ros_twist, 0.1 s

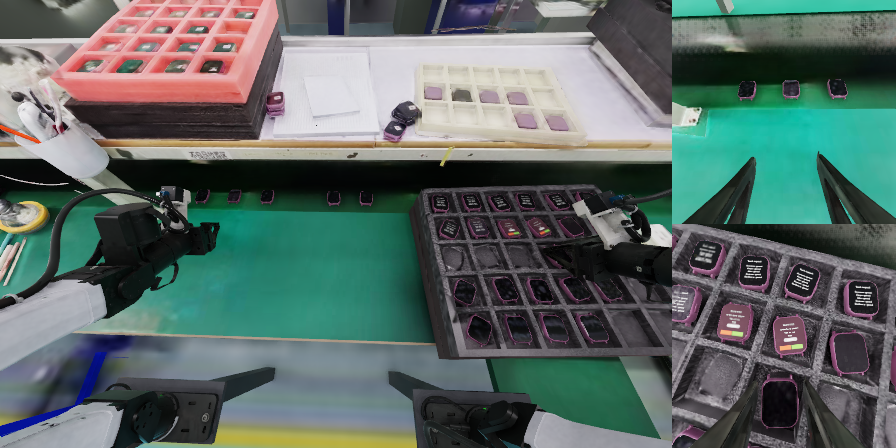R 317 -493 115, 55 16 -82, 29 -96 1, 44. L 372 305 79, 75 1 -66, 2 -100 0, 60. Camera 119 -40 565, 48 3 -88, 3 -100 -2

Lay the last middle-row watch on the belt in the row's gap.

right_twist: {linear: {x: -0.006, y: -0.001, z: -0.022}, angular: {x: 0.04, y: 0.03, z: 0.00}}
right_gripper: {position: 0.043}
left_twist: {linear: {x: 0.000, y: 0.000, z: 0.000}, angular: {x: 0.00, y: 0.00, z: 0.00}}
left_gripper: {position: 0.060}
